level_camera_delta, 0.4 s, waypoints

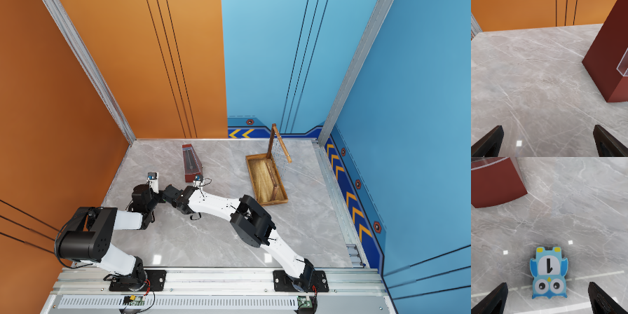R -164 823 436, 10 81 58, 99 -2 -14, 83. L -368 820 509, 0 44 90, 100 6 -3, 93. Camera 881, -1 77 64, 100 1 0

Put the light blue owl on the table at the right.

R501528511501498501499 L500500500
